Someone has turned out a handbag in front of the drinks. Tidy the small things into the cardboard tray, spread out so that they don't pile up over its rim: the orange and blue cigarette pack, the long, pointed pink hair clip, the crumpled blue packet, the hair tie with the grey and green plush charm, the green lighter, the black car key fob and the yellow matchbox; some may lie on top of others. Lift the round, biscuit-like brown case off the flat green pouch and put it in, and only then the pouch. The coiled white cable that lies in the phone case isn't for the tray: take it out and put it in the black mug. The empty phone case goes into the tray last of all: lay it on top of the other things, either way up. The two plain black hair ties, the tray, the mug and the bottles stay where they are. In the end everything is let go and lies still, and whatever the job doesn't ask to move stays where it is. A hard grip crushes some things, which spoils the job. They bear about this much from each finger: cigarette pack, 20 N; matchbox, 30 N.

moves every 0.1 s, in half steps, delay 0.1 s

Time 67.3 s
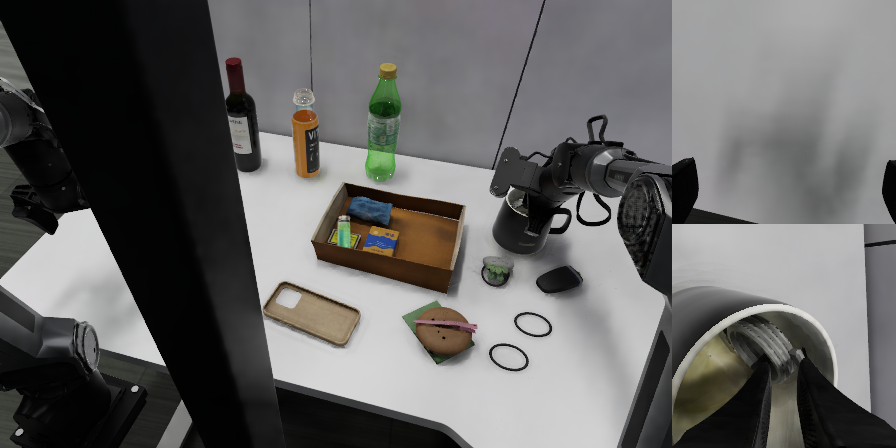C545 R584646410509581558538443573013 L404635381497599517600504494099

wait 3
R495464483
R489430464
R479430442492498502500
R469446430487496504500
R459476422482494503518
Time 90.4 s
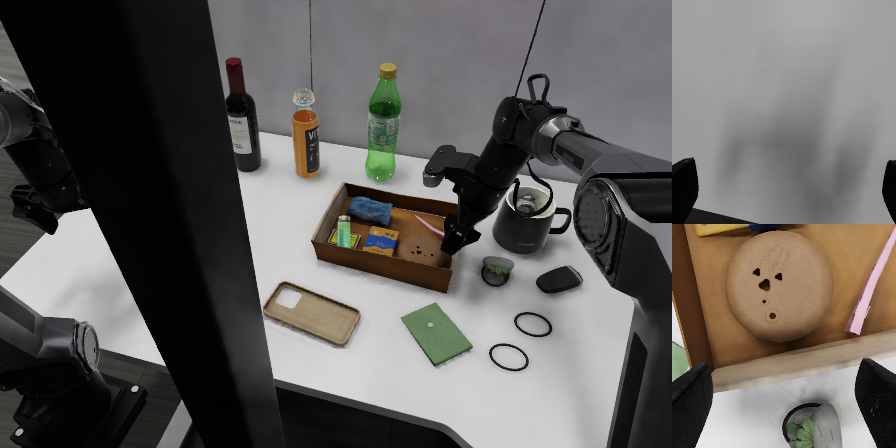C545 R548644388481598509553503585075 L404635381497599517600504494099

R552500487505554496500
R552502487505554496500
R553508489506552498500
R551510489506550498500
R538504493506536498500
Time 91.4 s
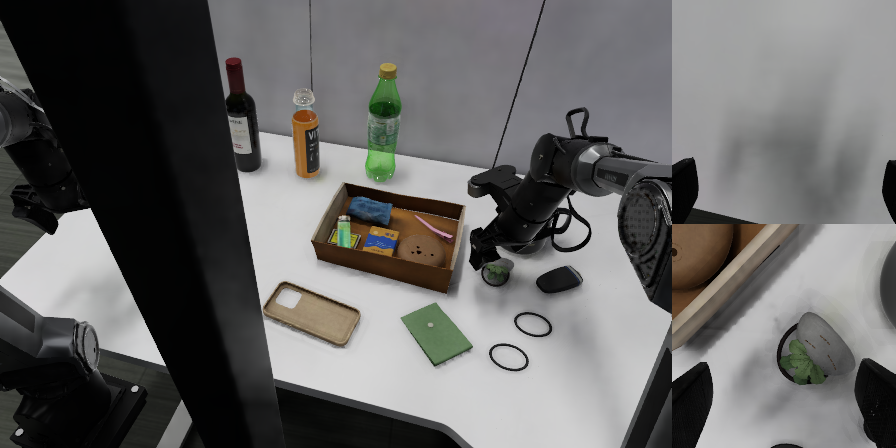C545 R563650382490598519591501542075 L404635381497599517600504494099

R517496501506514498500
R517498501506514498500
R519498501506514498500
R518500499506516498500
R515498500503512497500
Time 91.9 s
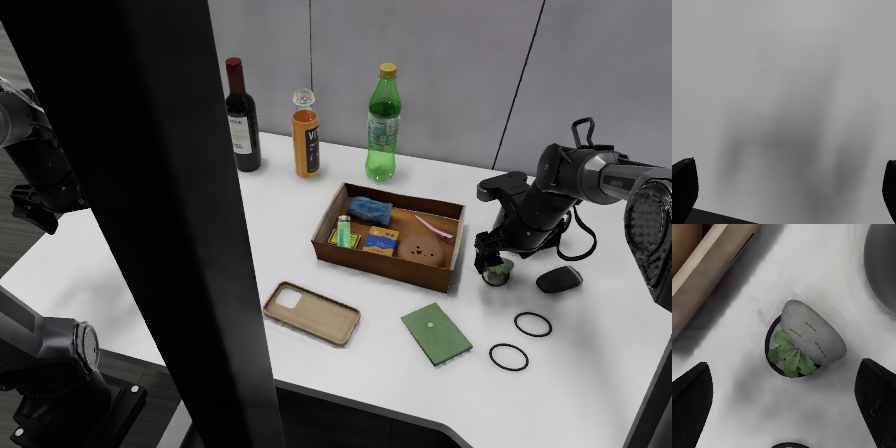C545 R566651381491597521594501533075 L404635381497599517600504494099

R511494503503508497500
R507490504
R506490505
R506490505
R506490505
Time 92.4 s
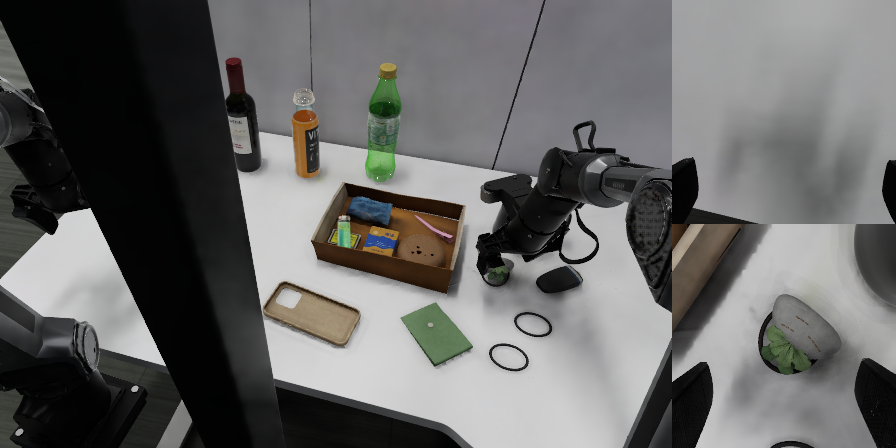C545 R566652380492597521596501529075 L404635381497599517600504494099

R505490503
R503492503
R501496502
hold
hold
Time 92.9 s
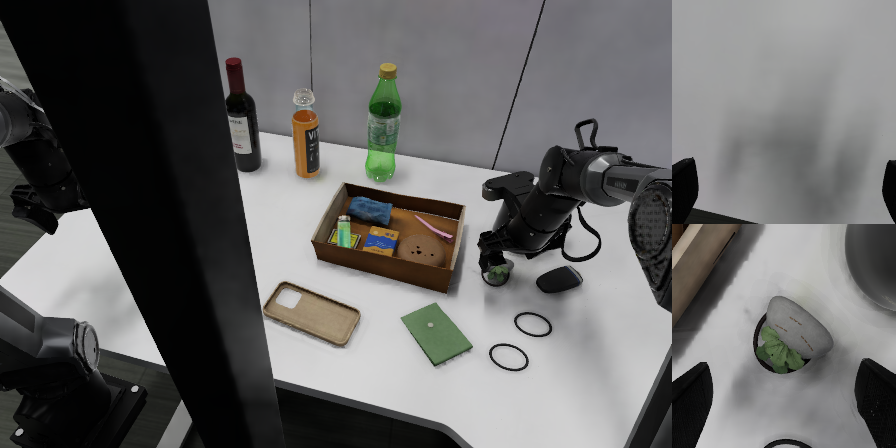C545 R567651381494597523596500529075 L404635381497599517600504494099

R498524507
R496548514
R494564516
R491572513
R492562509
R492550507
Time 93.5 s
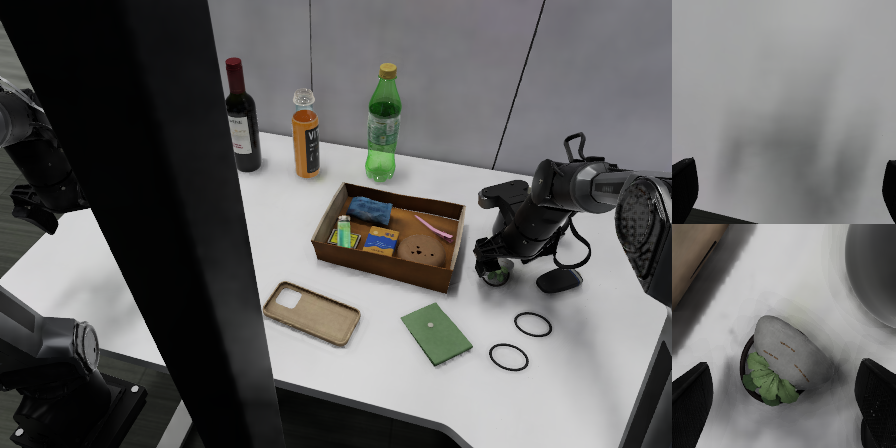C545 R568658384494597524596499528075 L404635381497599517600504494099

R492534502
R492522500
R491516498498498501460
R491512498498498501460
R491512496496498501465
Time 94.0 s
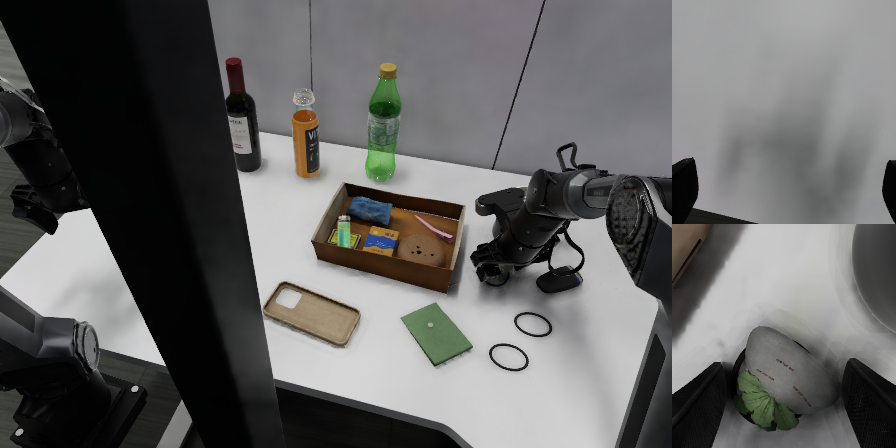C545 R568662385495597524596498528051 L404635381497599517600504494099

R493514496496498501485
R494512495496498501485
R495510497498498501485
R498488492
R503470489
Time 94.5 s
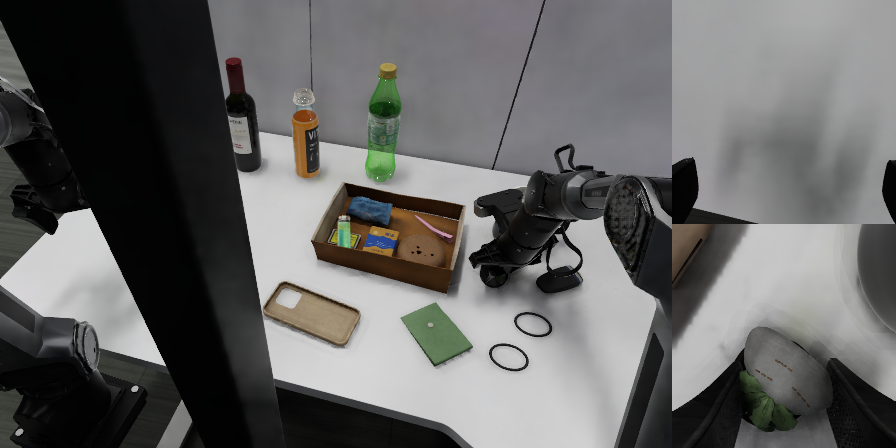C545 R567663385495597524596498528041 L404635381497599517600504494099

R505446482
R506422479
R508434485
R507456494
R506476500
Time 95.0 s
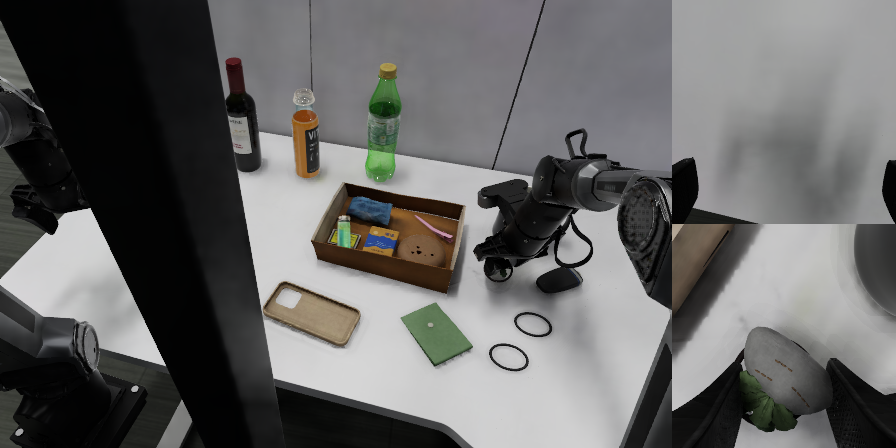C545 R567656382494597522596500530041 L404635381497599517600504494099

R507482502
R507482502
R507482504
R507484504
R507490502
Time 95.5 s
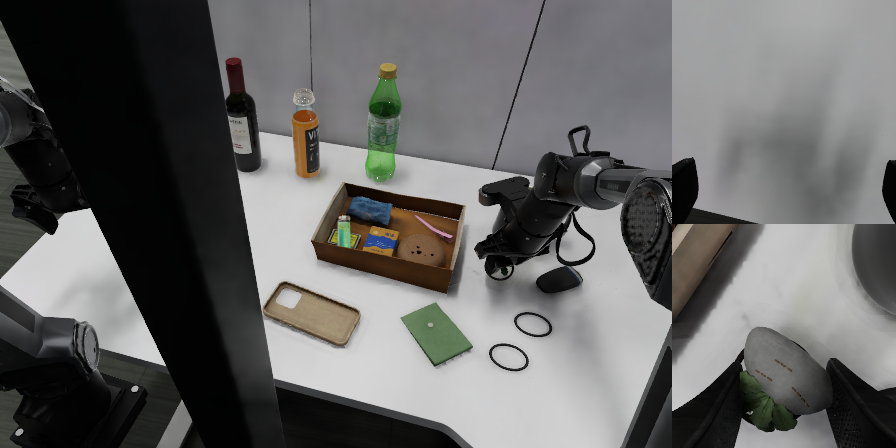C545 R567654382494597522596499530041 L404635381497599517600504494099

R504496501
hold
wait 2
R485482513502496499490
R468464526502490501490
R452450535502484501490
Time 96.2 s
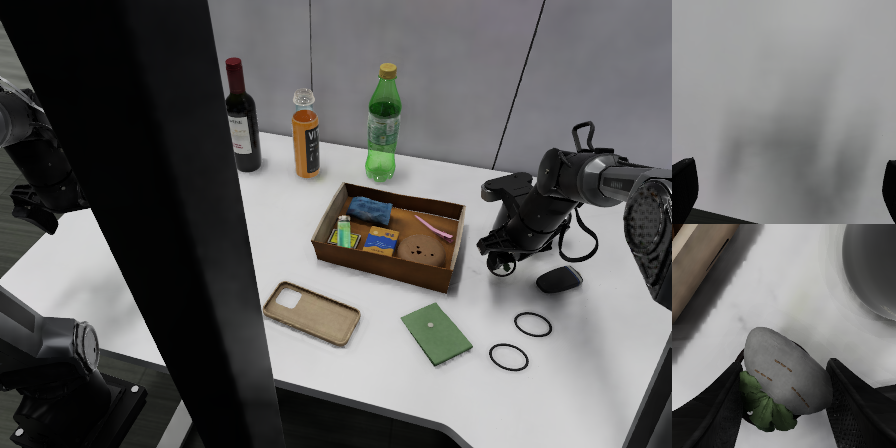C545 R567652383494597524596499530041 L404635381497599517600504494099

R440448538502480501490
R430464533501476502490
R424480526501474502490
R419498528499472502490
R416508533501472502490
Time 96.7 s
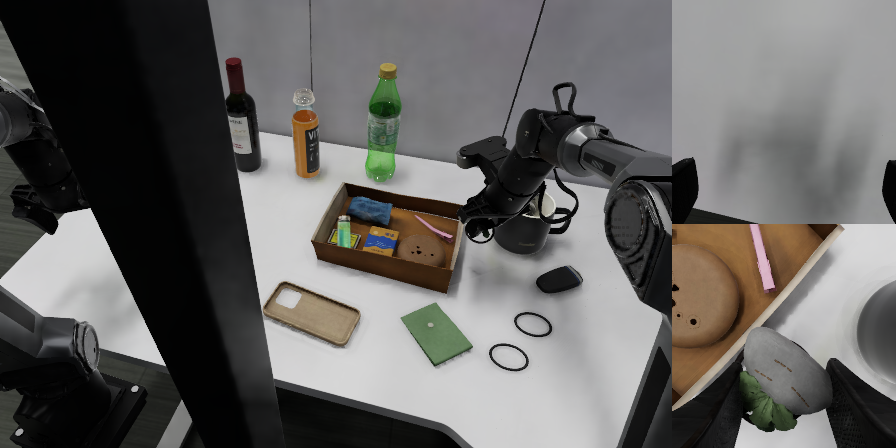C545 R556641391490596527591498542041 L404635381497599517600504494099

R420510540501474504490
R424510547501474504490
R428510552501476504490
R431510556501478502490
R433512557501480502490
